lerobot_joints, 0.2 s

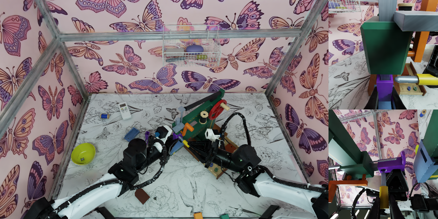R joints 37 72 22 57 -31 103, 234 -17 258, 37 92 11, -12 17 -98, 12. L joints -40 64 29 26 11 2, 273 41 238, 64 -76 -15, -77 -64 0, 18. Camera -108 70 880, 64 1 -77, 0 -100 -2
{"right_j1.pos": 36.6, "right_j2.pos": 72.2, "right_j3.pos": 22.1, "right_j4.pos": 57.2, "right_j5.pos": -30.6, "right_j6.pos": 103.3, "right_grip.pos": 13, "left_j1.pos": -39.7, "left_j2.pos": 64.3, "left_j3.pos": 29.3, "left_j4.pos": 26.1, "left_j5.pos": 10.7, "left_j6.pos": 2.0, "left_grip.pos": 19}

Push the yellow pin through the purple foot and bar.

{"right_j1.pos": 36.5, "right_j2.pos": 72.6, "right_j3.pos": 22.4, "right_j4.pos": 56.9, "right_j5.pos": -30.8, "right_j6.pos": 103.4, "right_grip.pos": 0, "left_j1.pos": -39.7, "left_j2.pos": 64.3, "left_j3.pos": 29.3, "left_j4.pos": 26.1, "left_j5.pos": 10.7, "left_j6.pos": 2.0, "left_grip.pos": 3}
